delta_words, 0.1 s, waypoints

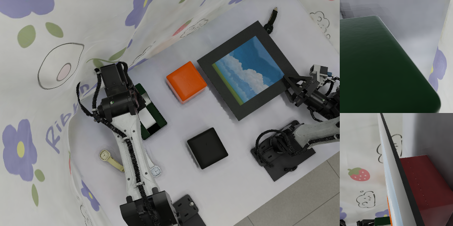R 380 897 209, -75 20 63, 11 98 -18, 45. L -127 852 153, -2 96 29, -56 -25 79, 38. Camera 977, 0 99 11, 100 0 0

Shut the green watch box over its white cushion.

R right 0 tipaway 0 open 1 L left 10 up 18 away 20 tipaway 5 cw 1 tipleft 3 close 10
